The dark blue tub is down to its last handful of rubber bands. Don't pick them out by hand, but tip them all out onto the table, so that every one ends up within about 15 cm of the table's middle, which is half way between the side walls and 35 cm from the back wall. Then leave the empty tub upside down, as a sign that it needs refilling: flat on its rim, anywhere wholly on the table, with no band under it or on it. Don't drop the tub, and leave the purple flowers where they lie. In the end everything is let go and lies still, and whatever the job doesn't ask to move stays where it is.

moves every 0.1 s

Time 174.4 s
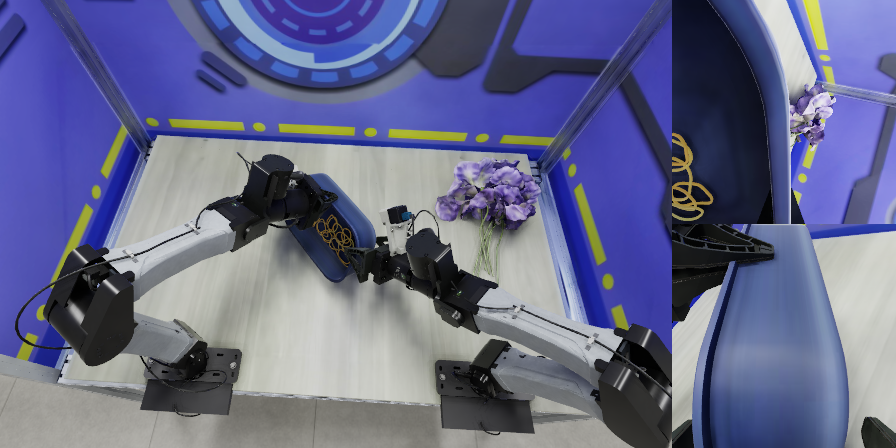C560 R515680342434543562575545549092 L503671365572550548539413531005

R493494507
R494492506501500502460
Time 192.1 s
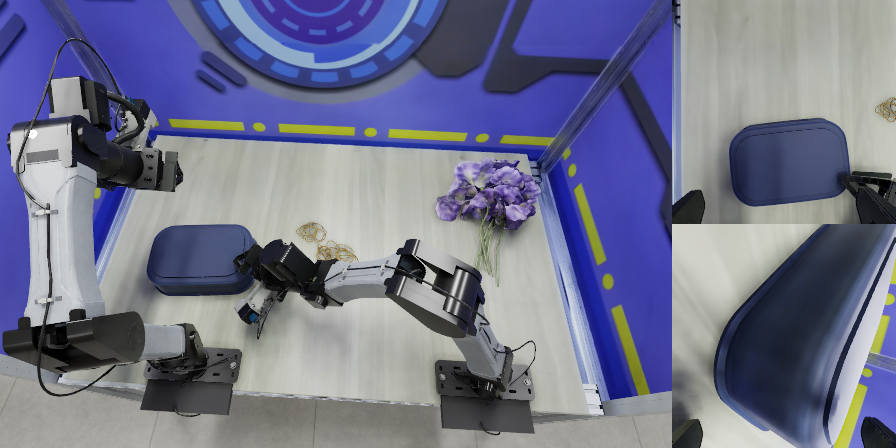C560 R451704338426558535448418524092 L418643359505588547600499491091

R533482487
R528482489
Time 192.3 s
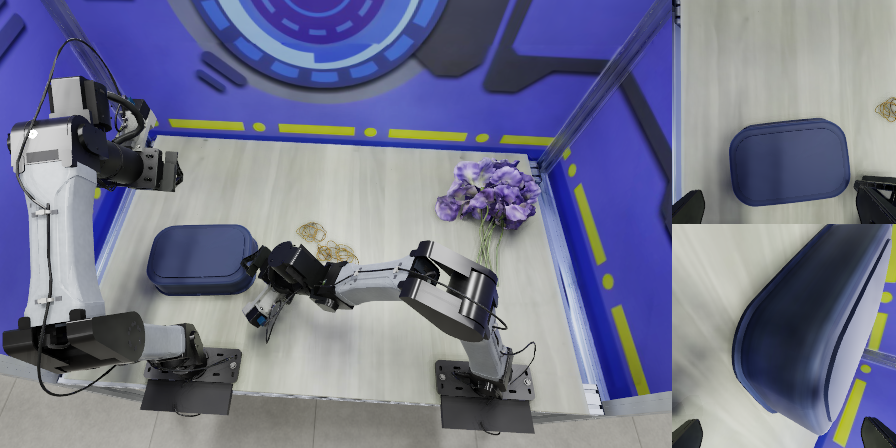C560 R455702336426557535448418524092 L418643359505588547600499491091

R526474490
R528470489
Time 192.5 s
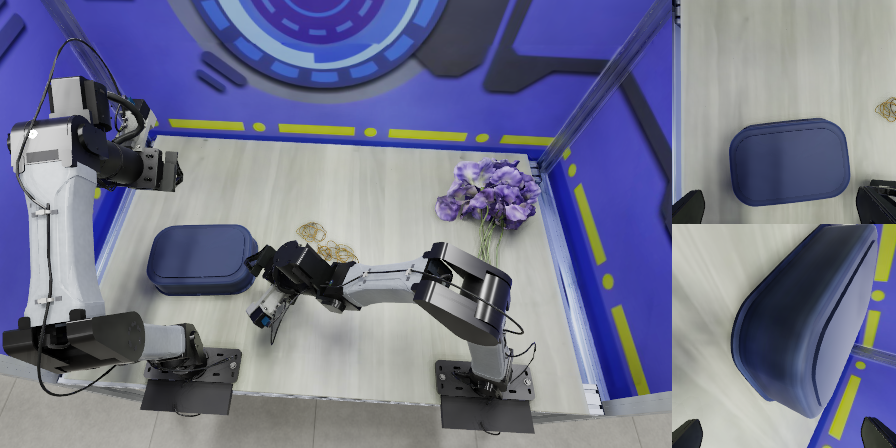C560 R458698334426557535448418524092 L418643359505588547600499491091

R522477492
R515486495
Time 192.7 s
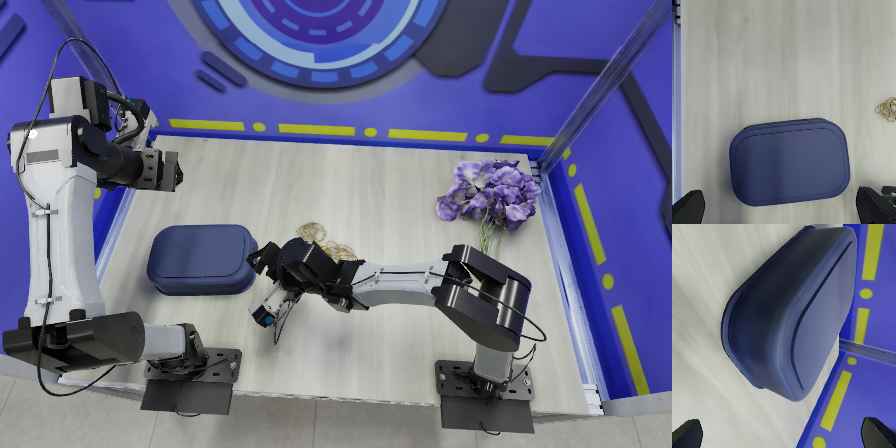C560 R460692334424555535450416523092 L418643359505588547600499491091

R512501496
R512507496499500496500
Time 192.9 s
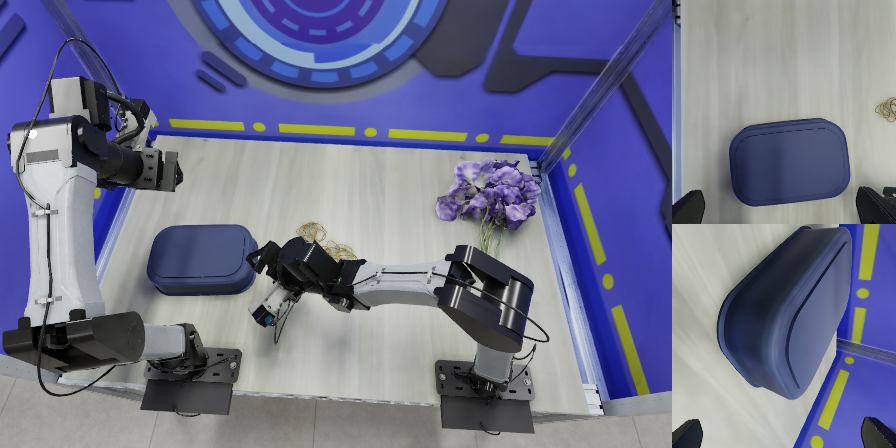C560 R460692334424555535450416523092 L418643359505588547600499491091

R511506496499500497500
R511505496499500497500
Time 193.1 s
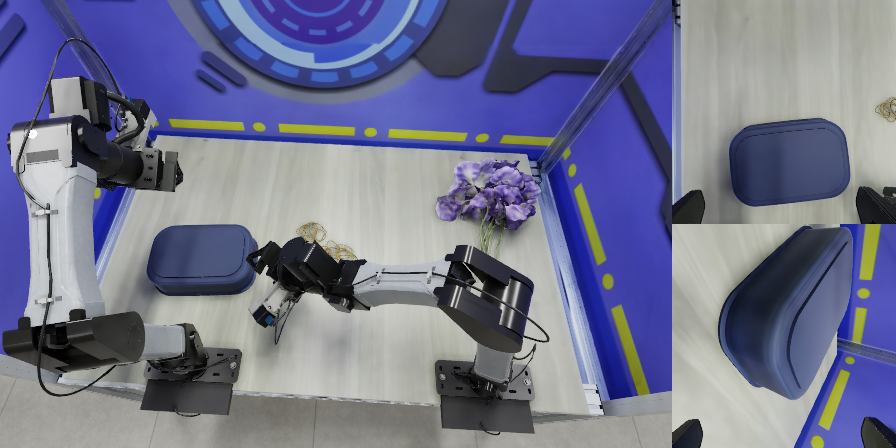C560 R460692334424555535450416523092 L418643359505588547600499491091

R511505496499500497500
R510504496499500497500
R510504496499500497500
R510504496499500497500
R510504496499500497500
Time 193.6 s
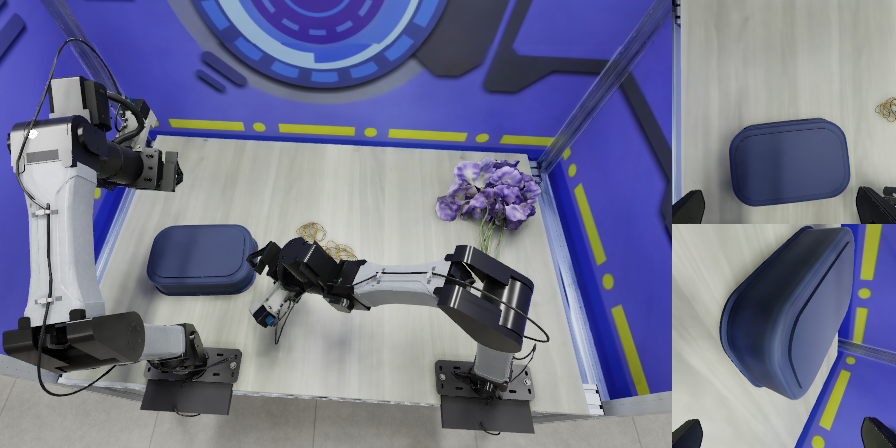C560 R460692333425555535450417524092 L418643359505588547600499491091

R510504496499500497500
R508502497
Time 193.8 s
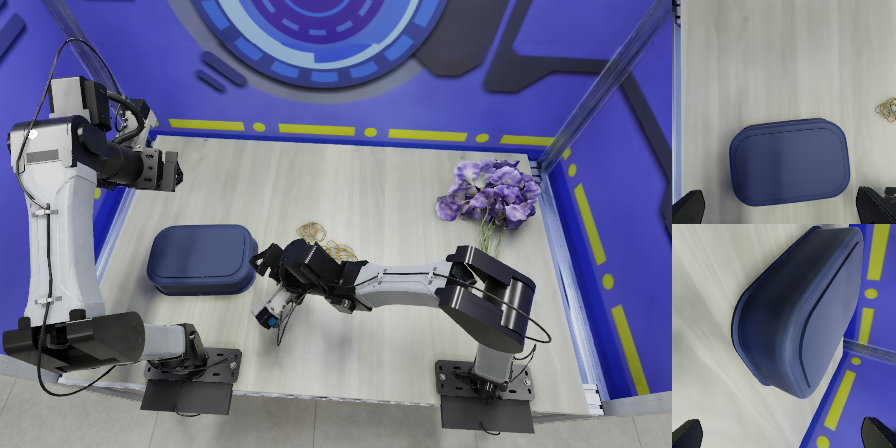C560 R462693333426557535448418524092 L418643359505588547600499491091

R505498499
R503498500
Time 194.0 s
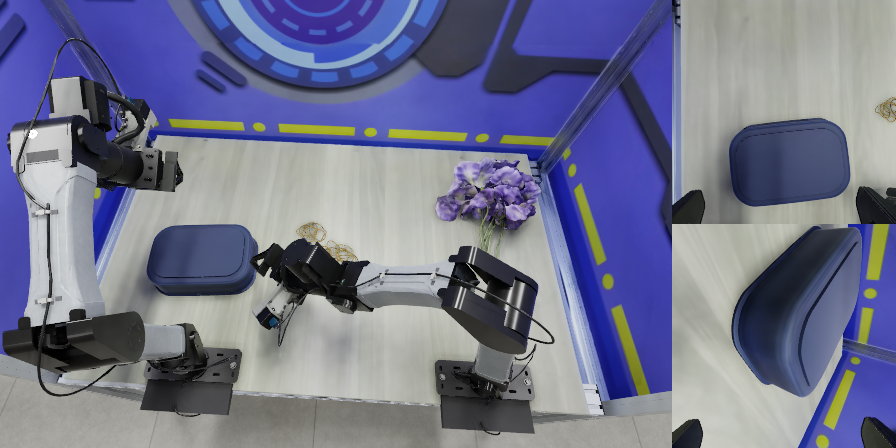C560 R462693333425557535448418524092 L418643359505588547600499491091

R502500500
R502501500
R502501500
R502501500
R502501500
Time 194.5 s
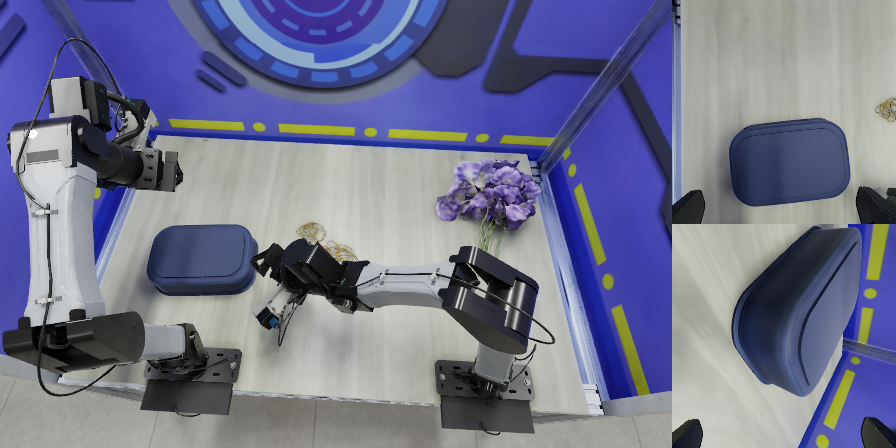C560 R462693333426557535448418524092 L418643359505588547600499491091

R502501500
hold
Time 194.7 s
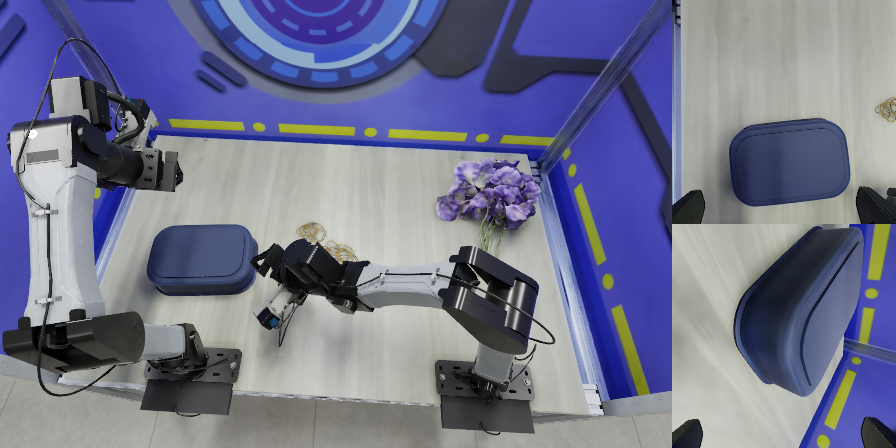C560 R462693332426557535448418524092 L418643359505588547600499491091

hold
hold
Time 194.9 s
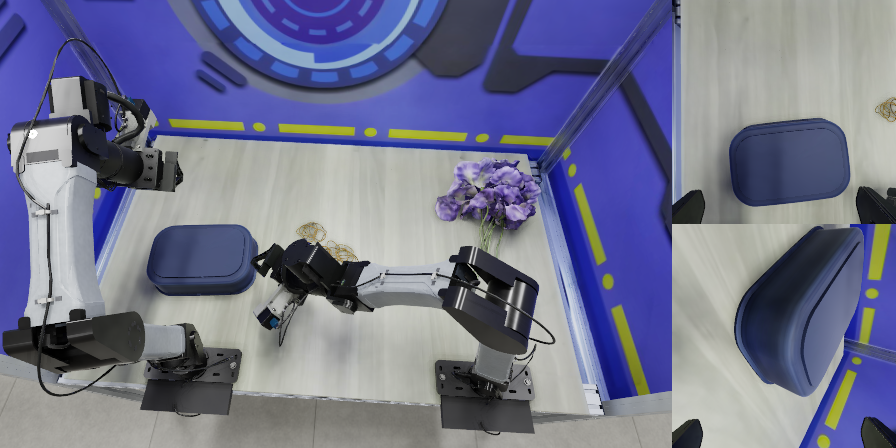C560 R462693332426557535448418524092 L418643359505588547600499491091

hold
hold
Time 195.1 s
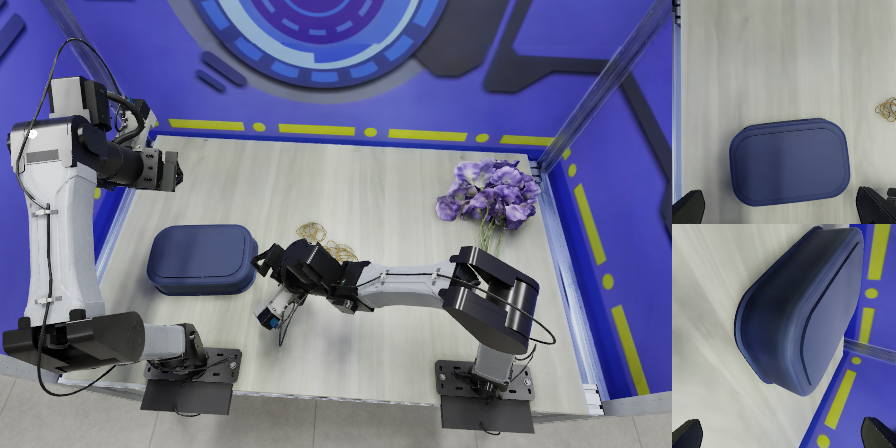C560 R462693332426557535448418524092 L418643359505588547600499491091

hold
hold
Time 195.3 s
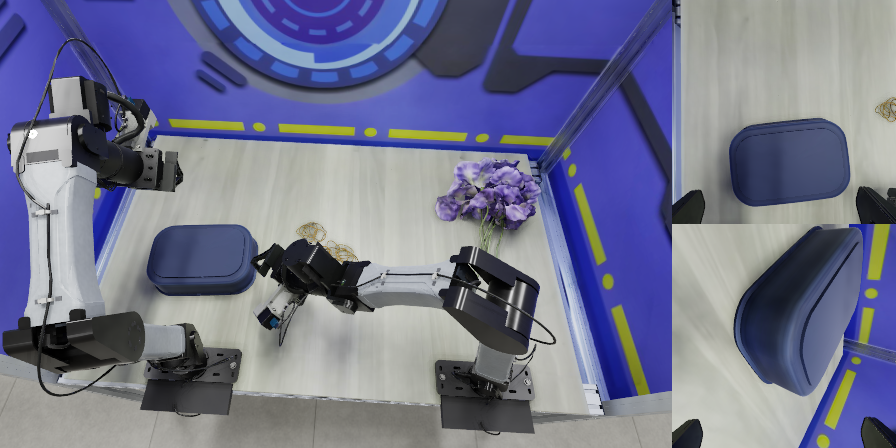C560 R462693332426557535448418524092 L418643359505588547600499491091

hold
hold
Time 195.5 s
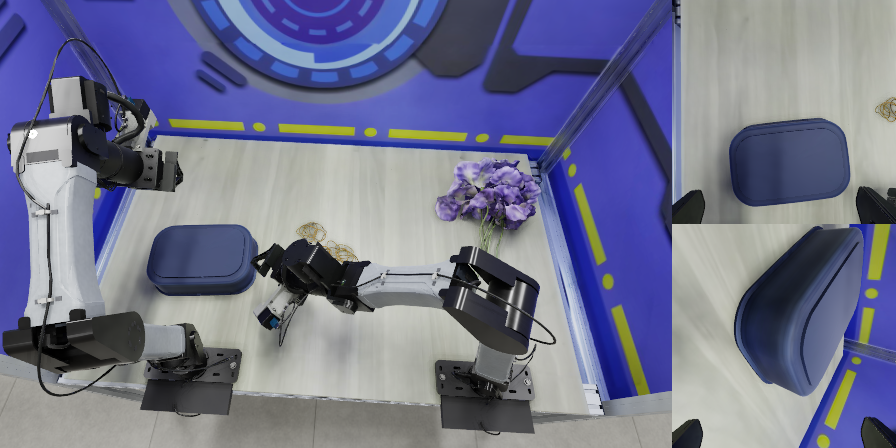C560 R462693332426557535448418524092 L418643359505588547600499491091

hold
hold
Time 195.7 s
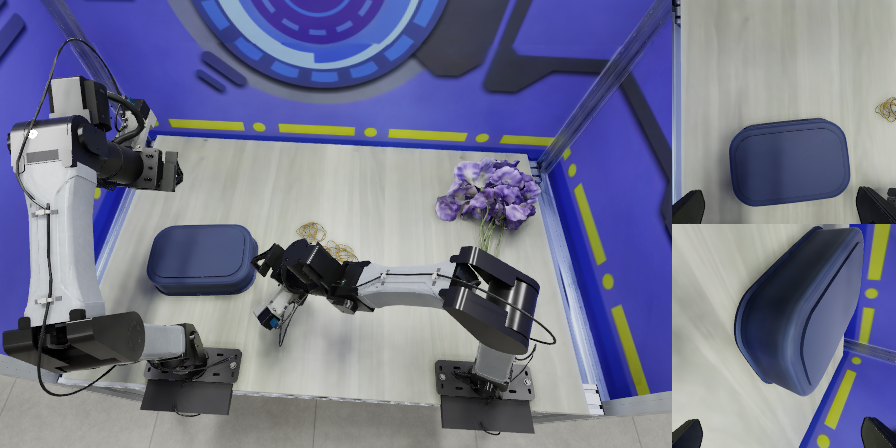C560 R462693332426557535448418524092 L418643359505588547600499491091

hold
hold
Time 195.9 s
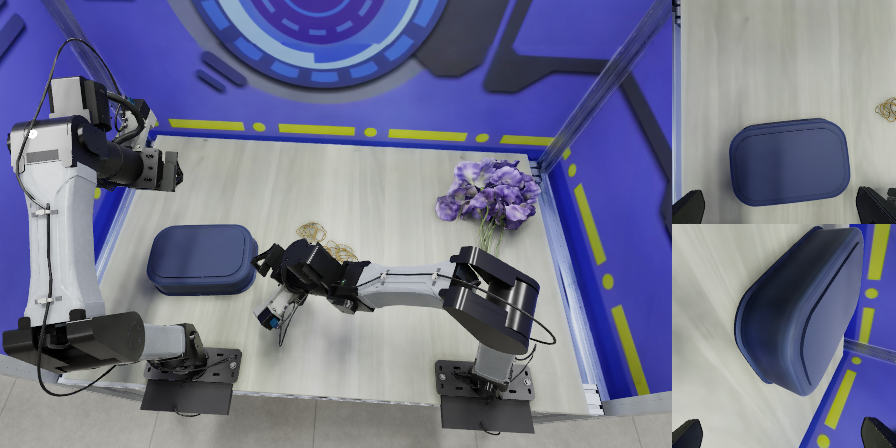C560 R462693332426557535448418524092 L418643359505588547600499491091

done
